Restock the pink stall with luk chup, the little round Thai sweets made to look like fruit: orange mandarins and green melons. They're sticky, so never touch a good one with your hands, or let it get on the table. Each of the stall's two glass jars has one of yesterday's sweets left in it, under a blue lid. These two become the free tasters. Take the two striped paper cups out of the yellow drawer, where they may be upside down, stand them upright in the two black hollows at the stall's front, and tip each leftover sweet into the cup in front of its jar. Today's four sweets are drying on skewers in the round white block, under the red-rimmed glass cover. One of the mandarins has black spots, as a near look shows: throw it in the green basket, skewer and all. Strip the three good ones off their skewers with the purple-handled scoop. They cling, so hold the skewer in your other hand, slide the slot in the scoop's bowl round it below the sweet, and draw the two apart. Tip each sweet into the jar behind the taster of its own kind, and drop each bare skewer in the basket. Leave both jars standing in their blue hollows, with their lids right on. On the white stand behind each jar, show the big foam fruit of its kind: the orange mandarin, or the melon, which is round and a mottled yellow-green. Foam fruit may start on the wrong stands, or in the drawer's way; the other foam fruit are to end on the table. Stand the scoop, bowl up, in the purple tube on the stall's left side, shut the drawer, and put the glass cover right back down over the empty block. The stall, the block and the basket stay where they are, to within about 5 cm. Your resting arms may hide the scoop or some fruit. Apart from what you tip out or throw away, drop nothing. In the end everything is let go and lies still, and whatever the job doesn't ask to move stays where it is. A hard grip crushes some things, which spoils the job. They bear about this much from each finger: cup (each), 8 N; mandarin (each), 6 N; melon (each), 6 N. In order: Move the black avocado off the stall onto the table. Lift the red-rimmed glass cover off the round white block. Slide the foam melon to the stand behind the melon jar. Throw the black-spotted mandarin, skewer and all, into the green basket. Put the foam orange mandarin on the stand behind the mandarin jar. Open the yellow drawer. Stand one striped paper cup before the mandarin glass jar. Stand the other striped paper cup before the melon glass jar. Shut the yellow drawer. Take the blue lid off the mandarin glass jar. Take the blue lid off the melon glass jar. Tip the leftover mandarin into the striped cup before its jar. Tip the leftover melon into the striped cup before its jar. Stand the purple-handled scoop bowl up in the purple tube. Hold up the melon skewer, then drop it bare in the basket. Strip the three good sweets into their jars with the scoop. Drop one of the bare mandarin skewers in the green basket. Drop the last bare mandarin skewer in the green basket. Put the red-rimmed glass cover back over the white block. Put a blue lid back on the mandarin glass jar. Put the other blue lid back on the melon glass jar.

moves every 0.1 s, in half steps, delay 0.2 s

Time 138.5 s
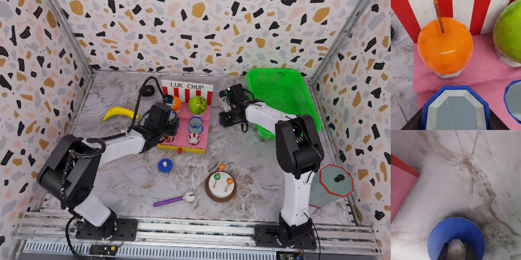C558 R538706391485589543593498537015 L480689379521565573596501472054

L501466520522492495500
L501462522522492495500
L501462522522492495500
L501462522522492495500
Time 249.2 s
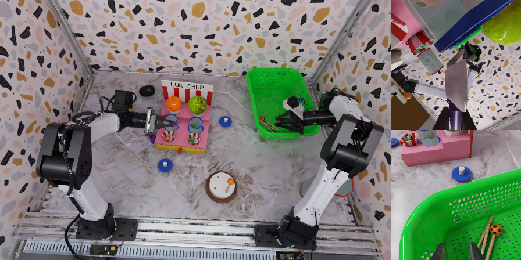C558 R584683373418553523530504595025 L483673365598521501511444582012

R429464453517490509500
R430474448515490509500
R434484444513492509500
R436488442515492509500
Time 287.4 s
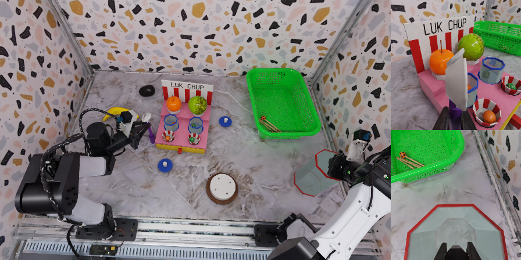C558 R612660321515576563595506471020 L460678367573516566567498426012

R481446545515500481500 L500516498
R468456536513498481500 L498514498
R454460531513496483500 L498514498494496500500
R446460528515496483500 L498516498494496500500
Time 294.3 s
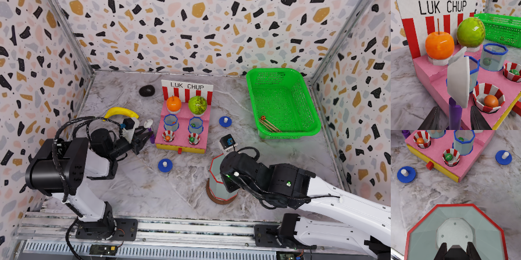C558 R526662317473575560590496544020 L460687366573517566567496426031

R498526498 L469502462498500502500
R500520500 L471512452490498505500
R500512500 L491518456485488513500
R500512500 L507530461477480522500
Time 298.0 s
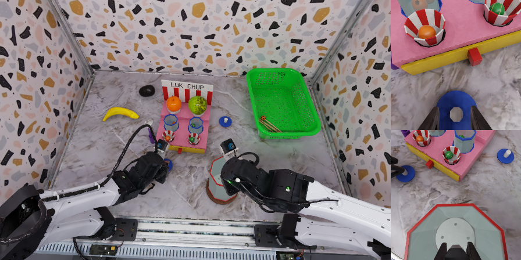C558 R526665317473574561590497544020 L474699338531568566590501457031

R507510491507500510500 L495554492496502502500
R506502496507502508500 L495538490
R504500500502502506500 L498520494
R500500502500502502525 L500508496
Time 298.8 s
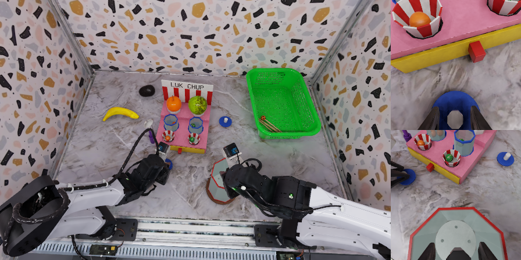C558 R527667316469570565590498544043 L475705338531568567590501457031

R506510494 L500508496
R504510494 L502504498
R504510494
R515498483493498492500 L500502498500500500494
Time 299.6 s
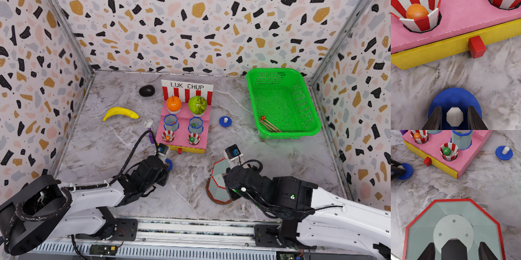C558 R529668315472572563590498543044 L475706338532568566590500456026

R501454516504496504500 L498500500500500502491
R496476536504490498500 L498500500500500502492
R490482563504490500500 L498500500500500500495
R481482579506488504500 L498500500500500500495
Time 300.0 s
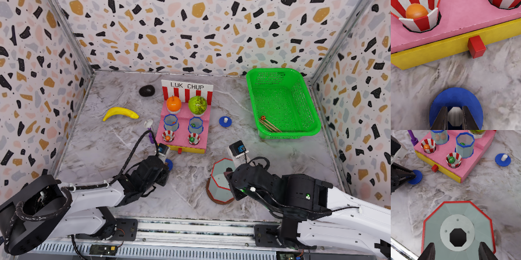C558 R529658312468571563589501545044 L475706338532568566590500456014

R474484586509488507500 L498500500500500502504
R474492586511488507500
R478502586510490505500
R482512587508492505500
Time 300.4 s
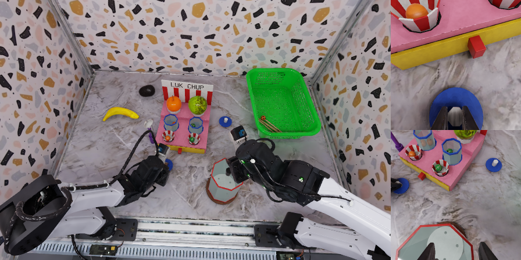C558 R532659324471572563591500542044 L475706338532568566590500456014

R482510567506492504500
R484514565506492504500
R487516571508494503500
R496528584506498502500
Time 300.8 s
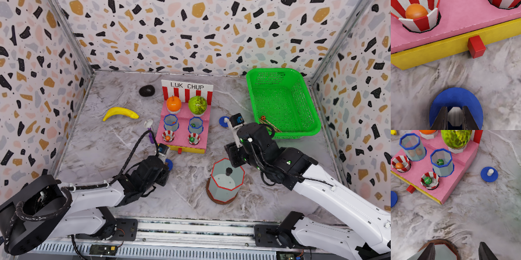C558 R532663336472571564592500540044 L475706338532568566590500456015

R492522567506496502500
R492520567506496502496
R493518573508496501500
R498526586506498500500
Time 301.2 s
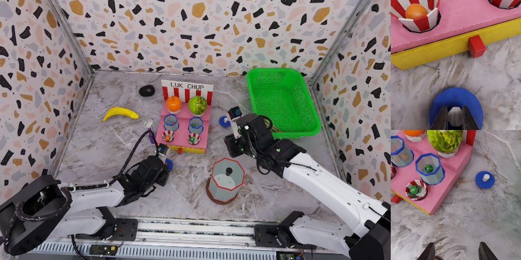C558 R533668347473572564592500538043 L475706337532568566590501456015

R495516569506498502500
R491508571508498503500
R489502581512498505500
R492510597510500503500
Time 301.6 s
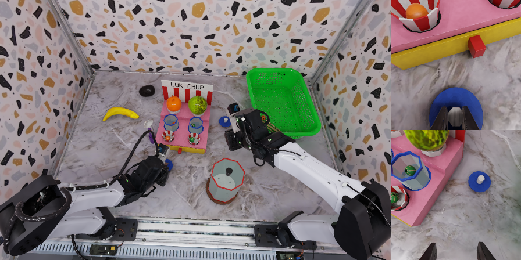C558 R535676356477574563593499536041 L475706337532568566590501456015

R493506577510498503500
R491506575510498503500
R493508579510498503500
R496520594508500501500
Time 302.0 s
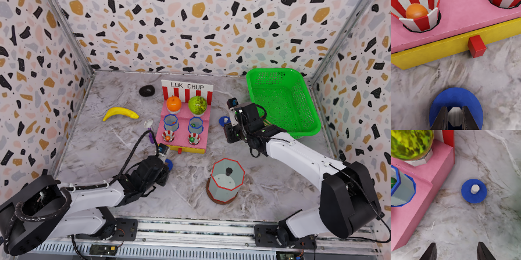C558 R536682365479575563594499533041 L475706337532568566590501456015

R495516574508498501500
R495518571508498501500
R493516569508496503500
R495520576508498503500
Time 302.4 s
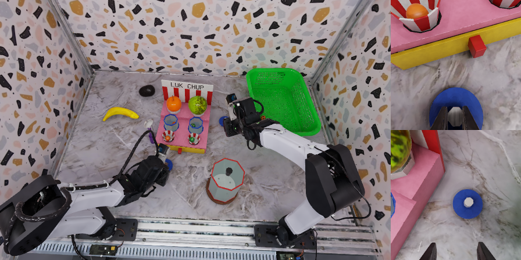C558 R537687375480575563595499531041 L475706337532568566590501456015

R497522568508498501500
R493510551508496501500
R493504543508496501500
R493502541506496502500
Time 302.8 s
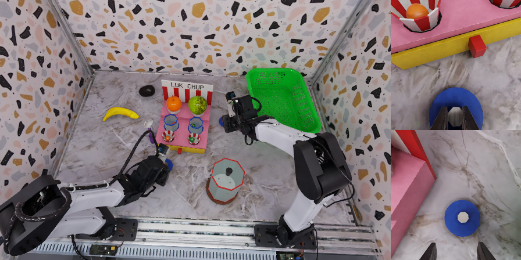C558 R538693383481576563596499529041 L475706338532568566590501456015

R495506540506496502500
R496510536
R496510532504496500500
R496506532
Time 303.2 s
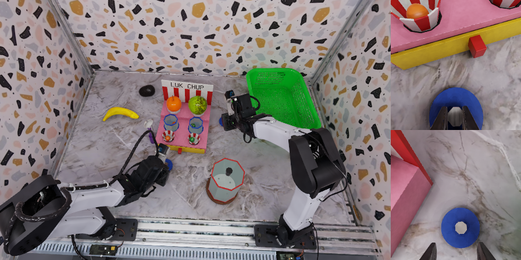C558 R538696386481576563596499529041 L475706338532568566590501456015

R494504532
R496506532504496500500
R496504528
R496500524
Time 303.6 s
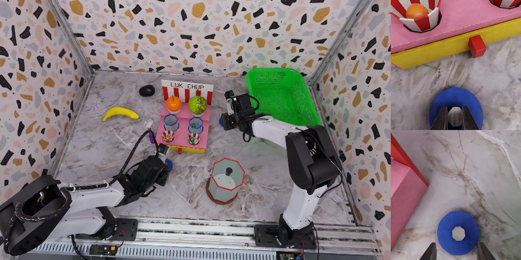C558 R538698388482576562596499529041 L475706338532568566590501456015

R495498518
R495496518
R495496518
R495496518
R495498516
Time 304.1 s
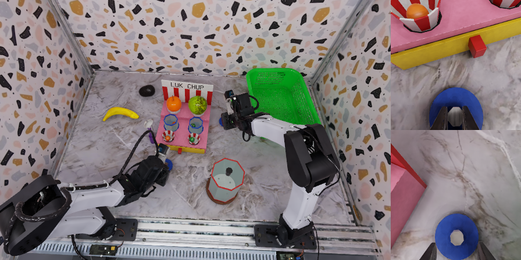C558 R538699389482576562596499529041 L475706338532568566590501456015

R497498510
R496498506
R498498502
hold
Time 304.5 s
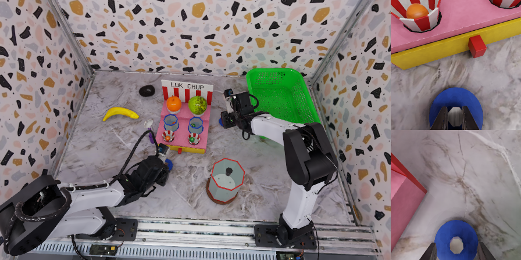C558 R538699391481575563595499531041 L475706338532568566590501456015

hold
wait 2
R498516502502502502500 L492492495496498504500
R496530502 L481486489491498511500
R498538498 L484460505492490507500
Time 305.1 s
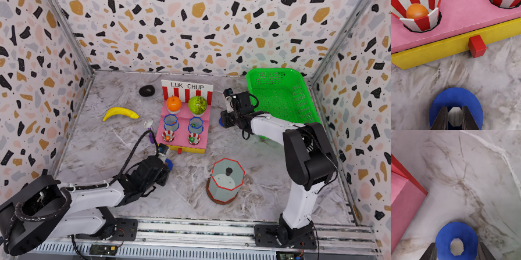C558 R537698392480575564595499531040 L474706337531568566590501456014

R501544488496500500500 L494438526498484500500
R503542484 L503426540504480496500
R503528488 L502428554506472494500
R503520488 L500432560506468494500
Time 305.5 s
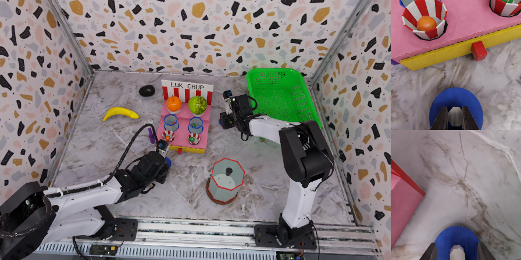C558 R537702393480574564595499531041 L474700339527571565591504459015

R503514490 L501434570506464494500
R503514490 L498452556506470494500
R503516488 L498456560506470494500
R503516488 L500458564506468494500
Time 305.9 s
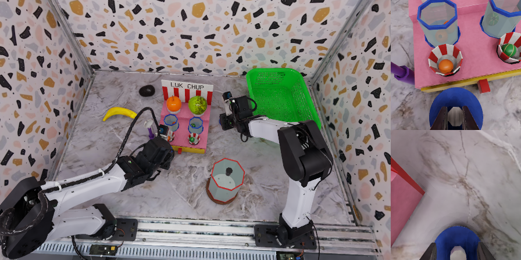C558 R537703393480573565595499531040 L476689348519569570596503471015

R503514488 L505448580507462491500
R501508492 L504456562507470491500
R500504496 L502458562509470491500
L502460566509470491500
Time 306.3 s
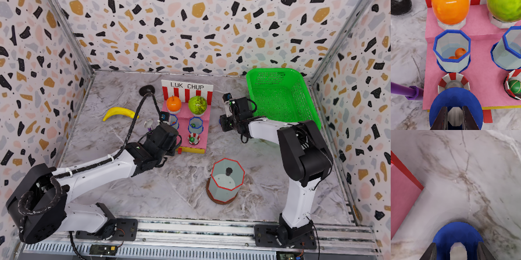C558 R537705391480574564595499531040 L477683358509567573599502485015

L509456576509468491500
L506460564509472489500
R500500500498502500494 L504474554507476491500
R500500500498502500494 L501490546506480494500
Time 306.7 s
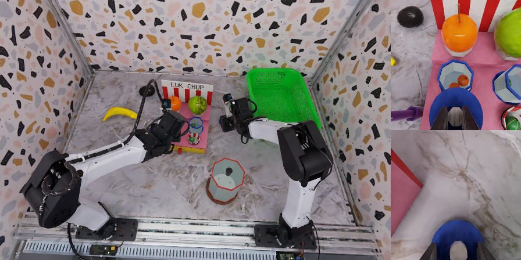C558 R537705391480575563595499531040 L480678367501565576600501498015

R500500500500500498488 L505498546504484496500
R500500500500500498488 L505498542506486496500
R500500500500500498488 L504492536506488494500
R500500500500500498488 L500494530506490494500
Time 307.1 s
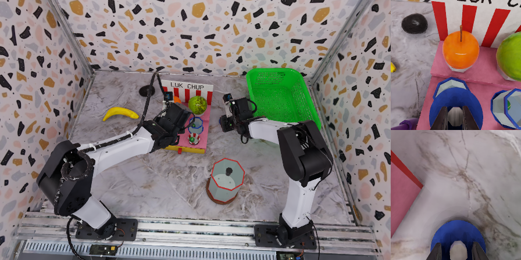C558 R537705391480575563595500531028 L481677374496564576600500505015

R500500500500500498488 L496496526506490494500
R500500500498500500491 L494502524506492496500
R500500500498500500492 L494504524506492496500
R500500500498500500495 L496502526508492493500
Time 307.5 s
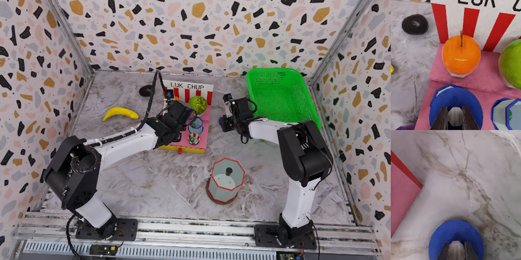C558 R537705391480575563595500531015 L481678376494564576600500508015

R500500500500500500495 L497496522508494493500
R500500500500500500504 L499492520509494491500
L499490518508496493500
L499492516508496493500
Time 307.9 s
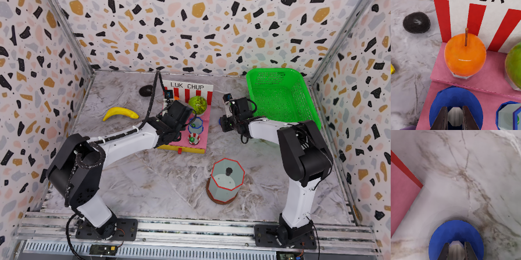C558 R537705391480575563595500530014 L481680378492565576600500510015

L499492514508496493500
L501492514508496493500
L499496510506496496500
L498500506
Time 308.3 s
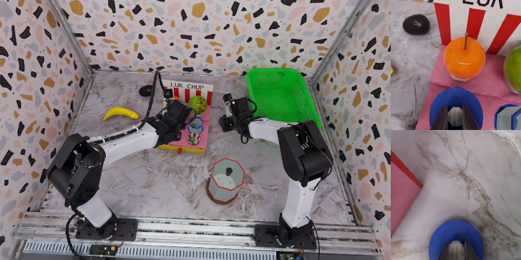C558 R537705391480575563595500530015 L481679379493564577599499510015

L498502502
L498504500
L498504498
L498504498
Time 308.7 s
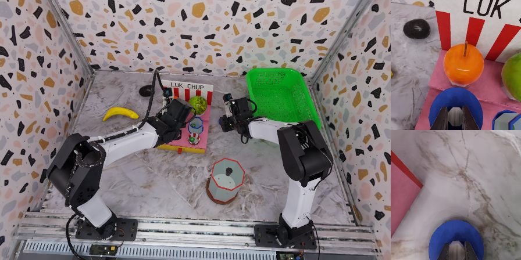C558 R537705391480575563595500530015 L481678380493562578599497512015

L498506498
L498504498
L498504498
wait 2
L498506500
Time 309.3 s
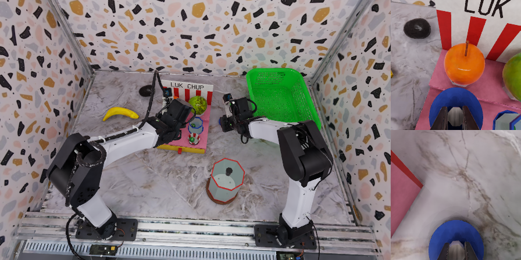C558 R537705391480575563595500531015 L481679380493562578599497512015

L496510502
L494514500
L496514498
L502512494
L508508493
L510502495
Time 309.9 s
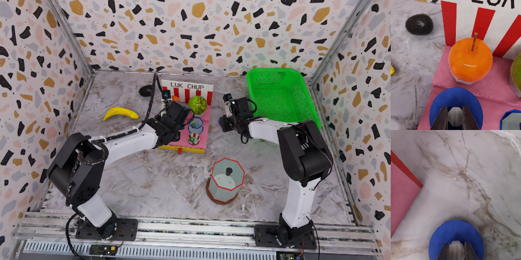C558 R537705391480575563595500531015 L479682379491563577599498513015

L506504496498502500500
L500506494494502502500
L500508494492502503500
L500510494490502503500
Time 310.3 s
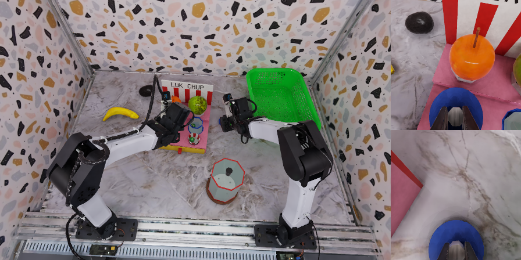C558 R537705391480575563595500531015 L479683379492562578599497513015

L502510494488502505500
L504508498488502503500
L506504500488502503500
L506502500490502501500
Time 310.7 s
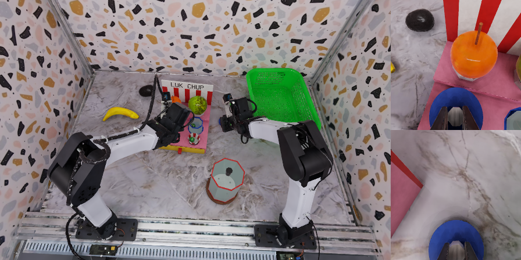C558 R537705391480575563595500531015 L479684379491564576599499513015

L504502498492502501500
L504500498494502500500
L504500496494504500500
L504500498494504500500
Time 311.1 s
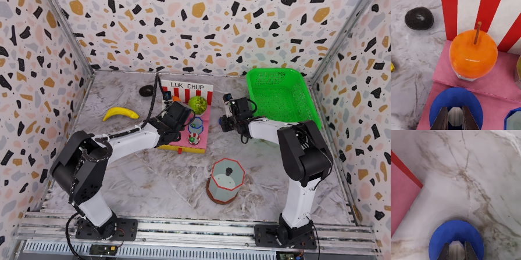C558 R537705391480575563595500531015 L479684379490565575599500513015

L504500498494502500500
hold
hold
hold
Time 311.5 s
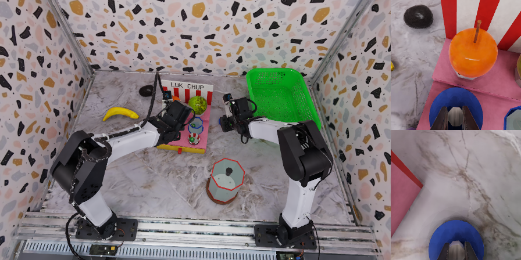C558 R537705391480575563595500531015 L479684379490567574599500513015

hold
hold
R500486498498500498500 L502500498500502498522
R502472494 L502500498500502500522
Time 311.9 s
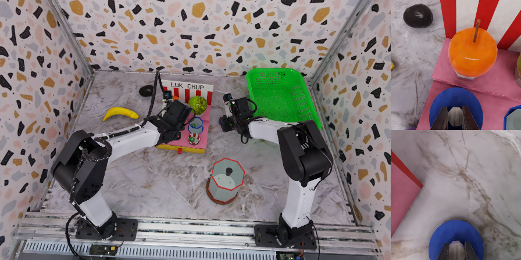C558 R537705391480575563595500531015 L479684379490567573599501513015

R495462486 L502498500502500500514
R491450483
R478434471502500502500 L496482498500500502500
R464418464504502504500 L492468495498500504500
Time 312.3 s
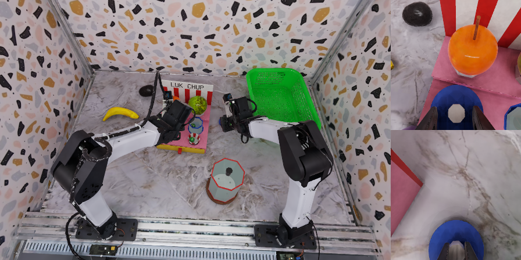C558 R538705390481576562595500530015 L479684379490568573599501512035

R445394456508500505500 L482432501500508502500
R436384448510502505500 L475396512506514500500
R432376446512500505500 L445380518510518499500
R430372448514502505500 L423380521512520501500
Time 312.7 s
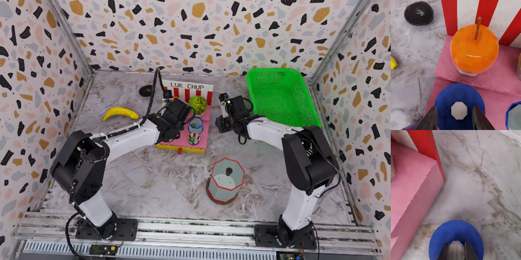C558 R532699385480577560595500532015 L478683378489570571599503512035

R435378464516502507500 L415416518512516501500
R440390478517504509500 L423450515510510501500
R459412489515504509500 L449478509508508501500
R464440496511504507500 L478492503506508502500
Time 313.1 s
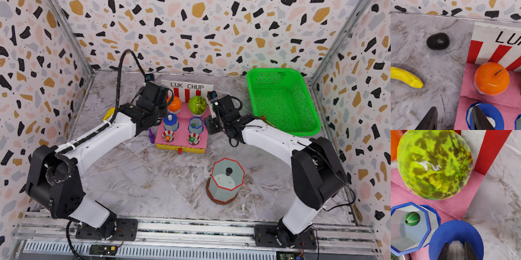C558 R518683376475573563593500536015 L464665382493565576600500508035

R464456500510502505500 L498492502506508500500
R460462505510502505500 L506484502508508497500
R460472507508500505500 L504482502508506497500
R467482510506502504500 L502484502508504497500
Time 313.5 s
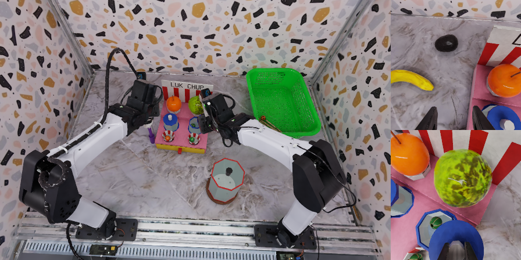C558 R511678374473571565593501537014 L459666383494566575600502506035

R475488512506502504500 L500484502508502497500
R481488511508502503500 L500484502508502497500
R483488511508502503500 L500488502
R483486513508502505500 L500494502
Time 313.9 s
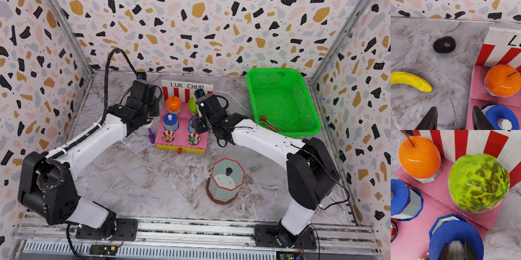C558 R507679374473571565593502537015 L460665383495565576600501505035

R483490513508502503500
R485486513508502503500
R487480511508502505500 L500504500
R487474511508502505500 L500504498
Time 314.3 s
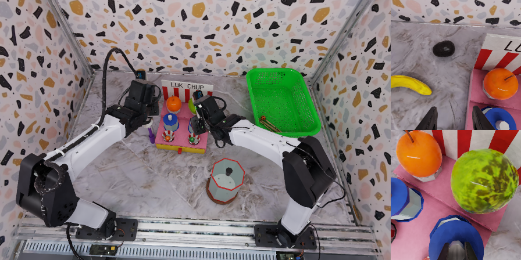C558 R505681374473572564593501537014 L460663383497562578600500504035

R489474511508502505500 L500504498
R489474511508502505500
R489474511508502505500
R491474511508502505500
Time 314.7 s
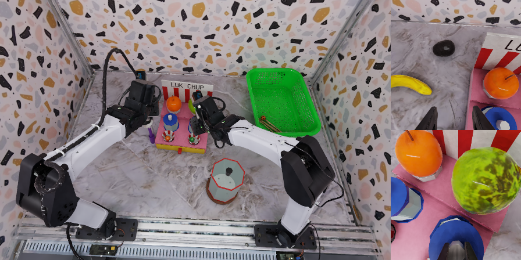C558 R505682375473571565593501537014 L460663383496563578600500504035

R495480508506502504500
R498488504
R500494500
hold
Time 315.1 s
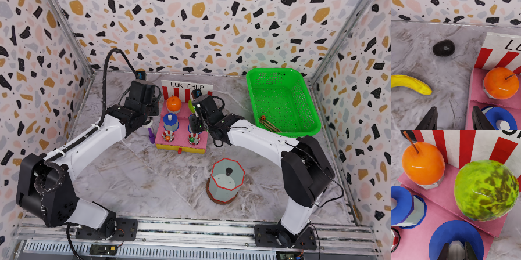C558 R504679376472569567593502537014 L460663383496563578600500504035

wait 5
R500502500
R498508500
R500514500
R504520498
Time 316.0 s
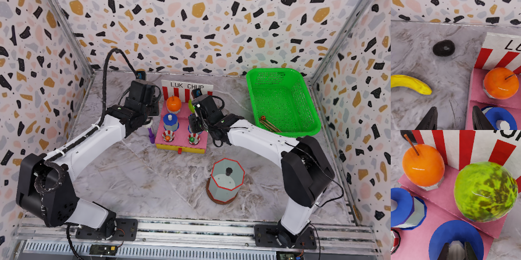C558 R504679376472568568593502536014 L460663383496563578600500504035

R508528493494500496500
R513536491489500493500
R513532491489500493500
R513534491487500491500
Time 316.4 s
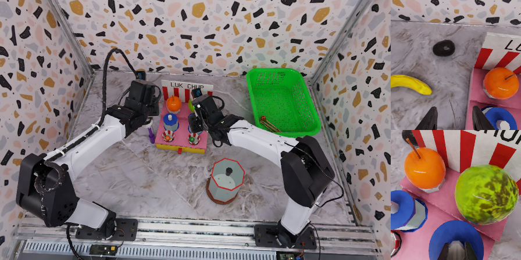C558 R503679376472567568593502536014 L460663383496563578600500504035

R513536491485500489500
R510532495485500491500
R504528502487500491500
R504526500489500493500
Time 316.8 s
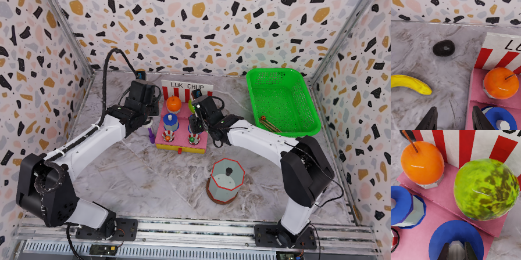C558 R504680376473569567593501536014 L460663383496563578600500504035

R506526498490500495500
R508526495490500495500
R508524495492500495500
R506524498492500497500
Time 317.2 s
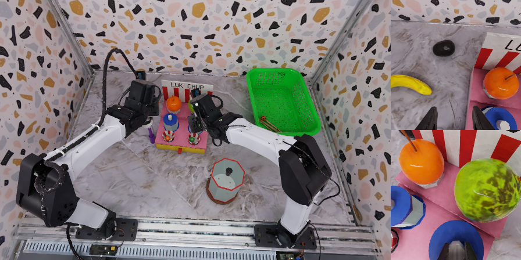C558 R503680376474571566593501536014 L460663383496563578600500504035

R506524498492500497500
R504520498494500496500
R502514496
R500504498
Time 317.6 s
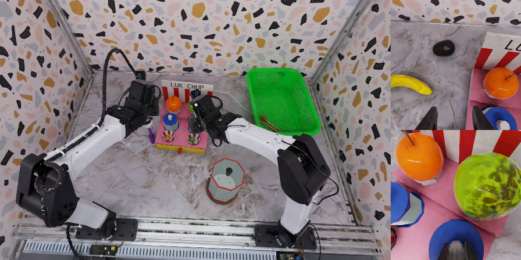C558 R504682376475572564593500536014 L460663383496563578600500504035

hold
hold
R500500498498500500522
R500500498498500500522
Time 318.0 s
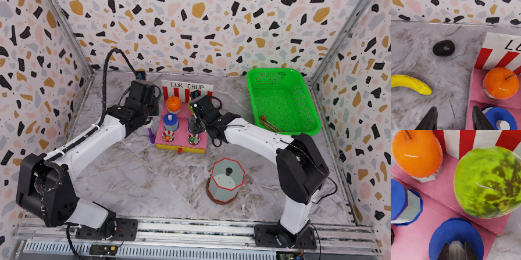C558 R504683376475573564593500536014 L460663383496563578600500504035

R500500500500500500514
hold
hold
hold
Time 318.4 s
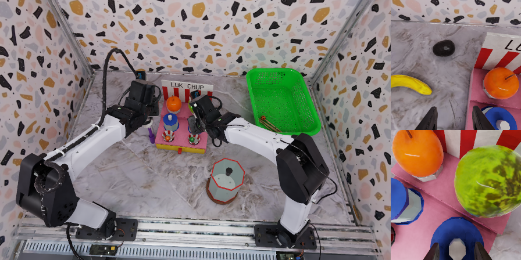C558 R504683375475574563593500536035 L460663383496563578600500504035

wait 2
R504490498498500498500
R508476493496500496500
R522456495498496496500
R534438498500492498500
R564428500504490500500
R586410504508490501500
R576418503510492503500
